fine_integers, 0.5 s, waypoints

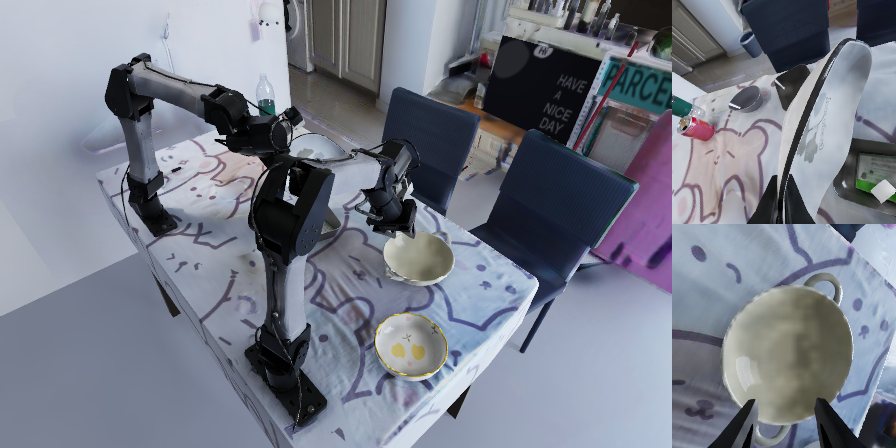R 392 -270 125, 44 -16 -89, 39 -86 34, 44. L 306 70 223, 78 24 -57, 2 -93 -37, 5. Camera -189 -709 791, 48 57 -67, 76 -65 0
39249,-27049,12533,27329,6738,5734,4434,30590,6984,22301,-25048,2143,-12137,520

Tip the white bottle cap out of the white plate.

39252,-26998,12524,27360,6663,5747,4350,31066,6155,23066,-28372,2415,-11324,0
